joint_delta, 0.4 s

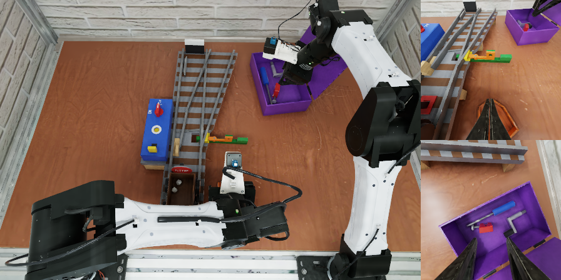R joints 5 135 126 -66 -19 -67, 515 -207 93, 22 34 -91, 95 -30 12, 49. L joints -78 112 69 -32 -54 -70, 210 -40 69, 81 1 -58, 1 -100 -1, 0. Camera -6 6 716, 44 0 -90, 1 -100 0

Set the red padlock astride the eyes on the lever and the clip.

R503554522481495463502
